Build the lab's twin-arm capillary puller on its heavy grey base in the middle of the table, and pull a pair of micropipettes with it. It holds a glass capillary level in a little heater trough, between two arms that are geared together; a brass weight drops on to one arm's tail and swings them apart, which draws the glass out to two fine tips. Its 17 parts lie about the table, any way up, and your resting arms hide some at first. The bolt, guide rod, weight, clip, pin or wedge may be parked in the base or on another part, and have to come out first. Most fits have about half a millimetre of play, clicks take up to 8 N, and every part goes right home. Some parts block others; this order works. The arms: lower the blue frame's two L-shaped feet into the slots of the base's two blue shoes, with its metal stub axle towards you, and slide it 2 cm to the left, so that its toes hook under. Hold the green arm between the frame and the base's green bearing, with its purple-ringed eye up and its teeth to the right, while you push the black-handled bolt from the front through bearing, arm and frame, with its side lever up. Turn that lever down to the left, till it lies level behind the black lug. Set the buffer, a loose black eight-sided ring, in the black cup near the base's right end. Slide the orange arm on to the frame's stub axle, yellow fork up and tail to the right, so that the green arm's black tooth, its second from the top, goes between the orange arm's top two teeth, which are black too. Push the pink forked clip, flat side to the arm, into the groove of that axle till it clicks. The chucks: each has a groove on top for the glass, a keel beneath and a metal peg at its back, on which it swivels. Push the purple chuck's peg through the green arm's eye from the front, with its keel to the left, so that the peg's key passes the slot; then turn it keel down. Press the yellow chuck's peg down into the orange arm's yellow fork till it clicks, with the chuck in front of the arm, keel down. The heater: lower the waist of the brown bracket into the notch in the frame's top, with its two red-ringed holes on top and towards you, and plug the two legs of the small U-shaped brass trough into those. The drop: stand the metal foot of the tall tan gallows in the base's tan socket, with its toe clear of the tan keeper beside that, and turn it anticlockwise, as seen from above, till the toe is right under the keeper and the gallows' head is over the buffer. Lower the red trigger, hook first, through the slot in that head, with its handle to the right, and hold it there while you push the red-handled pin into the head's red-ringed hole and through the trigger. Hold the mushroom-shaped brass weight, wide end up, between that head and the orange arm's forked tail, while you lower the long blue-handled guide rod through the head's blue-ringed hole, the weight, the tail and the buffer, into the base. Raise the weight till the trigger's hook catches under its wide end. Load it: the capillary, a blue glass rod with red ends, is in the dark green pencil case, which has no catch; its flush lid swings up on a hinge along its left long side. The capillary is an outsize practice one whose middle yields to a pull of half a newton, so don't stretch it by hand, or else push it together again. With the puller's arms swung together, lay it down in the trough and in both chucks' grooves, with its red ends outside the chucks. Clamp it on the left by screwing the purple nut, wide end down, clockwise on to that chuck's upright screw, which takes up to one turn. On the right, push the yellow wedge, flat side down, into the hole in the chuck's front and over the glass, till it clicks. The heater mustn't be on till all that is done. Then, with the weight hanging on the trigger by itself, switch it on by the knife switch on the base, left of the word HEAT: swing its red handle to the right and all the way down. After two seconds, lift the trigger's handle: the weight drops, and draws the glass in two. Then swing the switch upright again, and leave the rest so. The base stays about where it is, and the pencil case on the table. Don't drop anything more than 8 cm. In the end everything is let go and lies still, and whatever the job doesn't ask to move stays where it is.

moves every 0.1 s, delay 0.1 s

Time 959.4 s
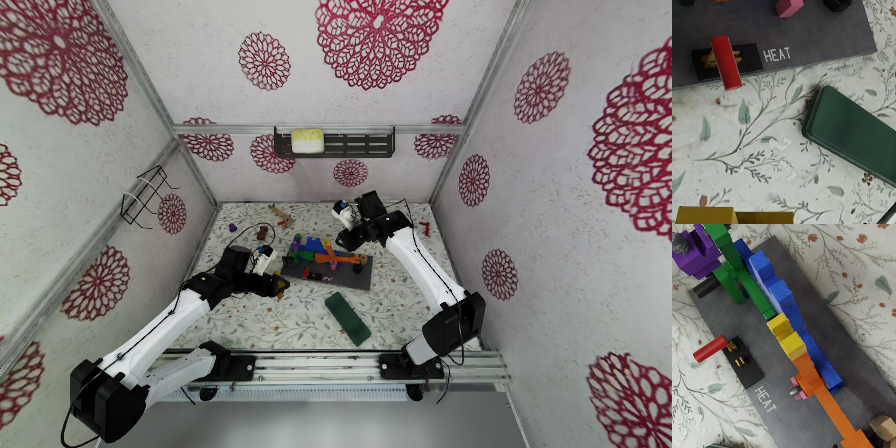C550 R501657361447577535567514573037 L454680334563570533576454454061

L515483517527517503490
L516482518527517503490
L516482518527517503490
L516482517527516503490
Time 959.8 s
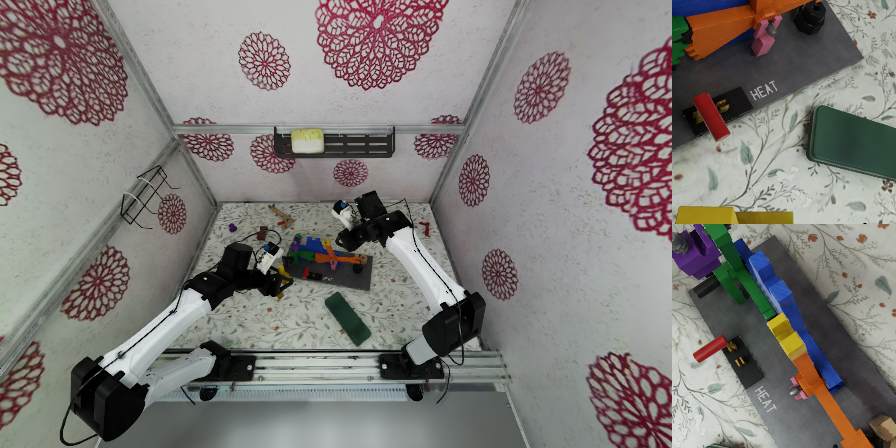C550 R501657361447577535567514573037 L459676338568563538566471431061

L516482517528516503490
L517482516528516503490
L517482517528516503490
L517482516529516503490
